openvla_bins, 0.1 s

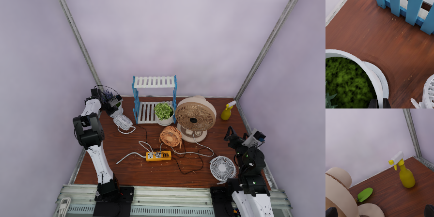R 382 118 712, 18 -72 67, 90 40 19, 93. L -336 2 1019, 35 13 93, 61 72 -33, 7. Camera 883, -1 -65 -76

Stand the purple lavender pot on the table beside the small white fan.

128 128 128 128 128 128 255 128 128 128 128 128 128 0
